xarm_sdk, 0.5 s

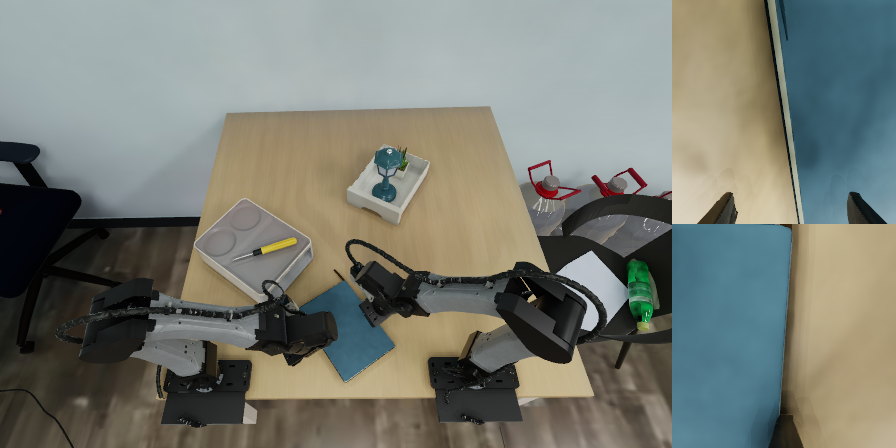R 160 -81 14, 24 30 -92, 62 -78 -9, 0. L 66 59 38, 21 -25 -94, 43 -84 32, 64. Camera -195 -15 930, 56 2 -83, -1 -100 -3
right.set_servo_cartesian([159.8, -80.7, 14.4, -174.2, -21.9, 36.1])
right.set_gripper_position(0)
left.set_servo_cartesian([66.1, 58.5, 37.7, 161.1, -3.9, 28.5])
left.set_gripper_position(583)

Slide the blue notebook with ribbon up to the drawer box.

right.set_servo_cartesian([162.6, -87.2, 15.4, -175.7, -22.0, 36.4])
left.set_servo_cartesian([65.2, 51.5, 36.0, 161.2, -9.5, 26.2])
left.set_gripper_position(585)
